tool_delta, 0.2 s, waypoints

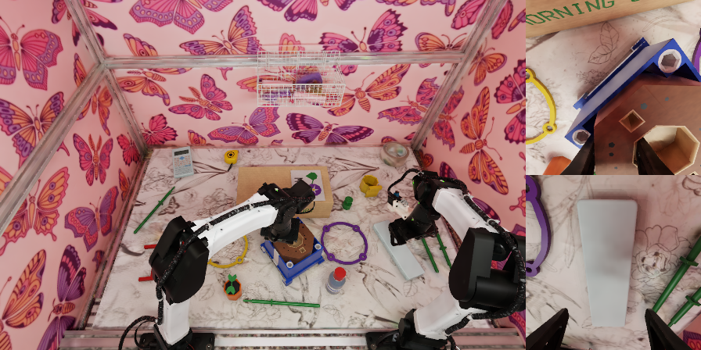R 421 802 403, 0 100 0, 96 0 29, 75. L 43 773 398, 6 98 17, 98 -2 -20, 36. Camera 880, -1 77 64, 100 1 0

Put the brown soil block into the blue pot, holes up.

R502501504500500500501 L500500500500500500513
